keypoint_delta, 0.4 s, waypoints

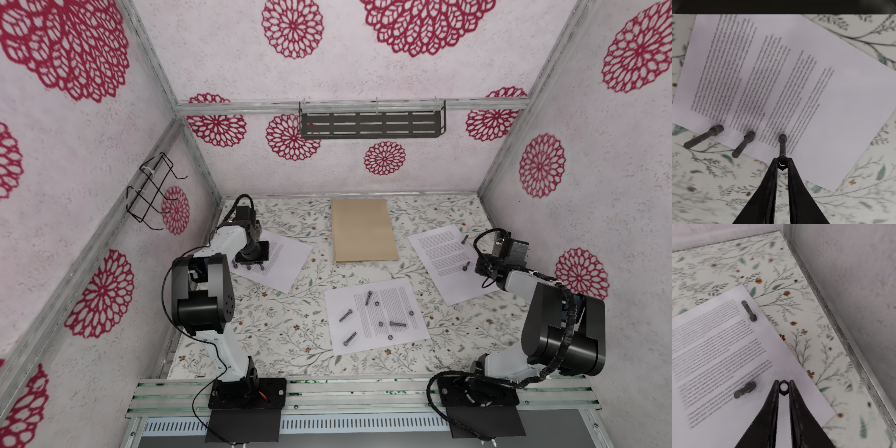R 493 808 492, 22 72 66, 95 1 -33, 12. L -275 812 510, -2 97 24, 100 0 7, 12. Camera 880, -1 77 63, 100 1 0

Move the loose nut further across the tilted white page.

R501496501511498498489498506 L500500500488500499512500501
